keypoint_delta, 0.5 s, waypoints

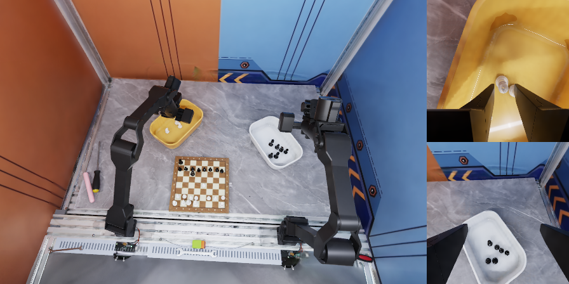R 318 654 445, 6 65 76, 100 1 -8, 86. L -164 885 604, 8 97 25, 95 0 -30, 23. Camera 940, 1 88 47, 100 -1 0

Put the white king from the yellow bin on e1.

R500500500 L500505501482499506520499494
